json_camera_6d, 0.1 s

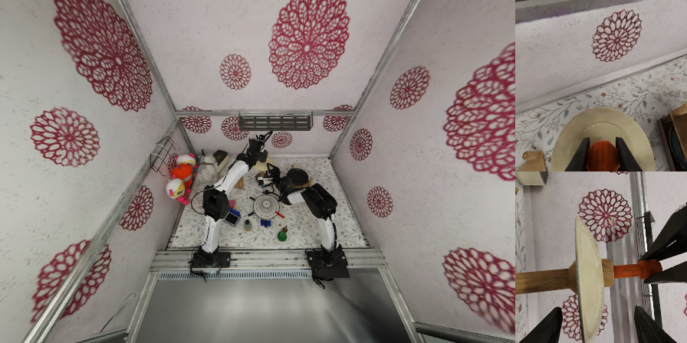R 67 -25 942, -50 -75 43, 7 -53 -84, 63. L 31 -118 913, 33 -27 91, 92 29 -25, 24. Camera 897, -1 -64 -77
{"right": {"position": [0.067, -0.025, 0.942], "rotation": [-0.864, 0.391, -0.316, 0.069, -0.531, -0.845], "gripper": 0.063}, "left": {"position": [0.031, -0.118, 0.913], "rotation": [0.195, -0.918, -0.345, 0.925, 0.289, -0.248], "gripper": 0.024}}

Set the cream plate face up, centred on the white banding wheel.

{"right": {"position": [0.067, -0.022, 0.947], "rotation": [-0.864, 0.393, -0.314, 0.060, -0.539, -0.840], "gripper": 0.044}, "left": {"position": [0.032, -0.100, 0.936], "rotation": [0.222, -0.933, -0.283, 0.925, 0.294, -0.242], "gripper": 0.012}}
